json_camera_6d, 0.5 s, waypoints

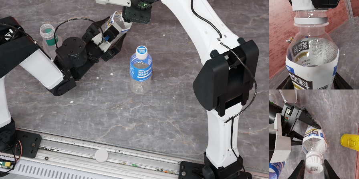R -17 -208 795, -34 13 93, 12 -98 18, 29. L -60 -187 890, 58 -72 39, 70 68 22, 62. Camera 847, 1 -44 -90
{"right": {"position": [-0.017, -0.208, 0.795], "rotation": [-0.932, -0.172, -0.320, 0.120, -0.977, 0.178], "gripper": 0.029}, "left": {"position": [-0.060, -0.187, 0.890], "rotation": [0.420, -0.147, -0.896, 0.699, 0.682, 0.216], "gripper": 0.062}}

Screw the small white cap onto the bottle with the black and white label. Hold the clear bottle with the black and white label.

{"right": {"position": [-0.022, -0.216, 0.801], "rotation": [-0.370, -0.928, -0.031, 0.850, -0.352, 0.392], "gripper": 0.027}, "left": {"position": [-0.059, -0.189, 0.881], "rotation": [0.390, -0.134, -0.911, 0.707, 0.677, 0.204], "gripper": 0.044}}
